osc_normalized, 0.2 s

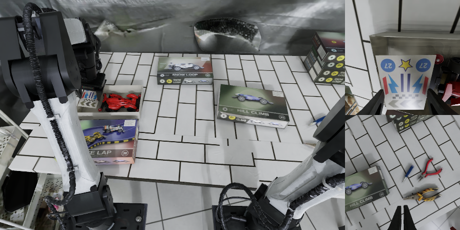R 279 -422 255, 42 -25 -87, -53 -85 -1, 4. L 381 323 54, -4 23 -97, 3 -97 -23, 60. Camera -107 3 549, 63 3 -77, 3 -100 -2

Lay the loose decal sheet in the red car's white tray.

[0.000, 0.000, 0.000, 0.000, 0.000, 0.000, 0.93, -0.001, 0.000, -0.036, 0.000, 0.000, 0.000, -0.04]
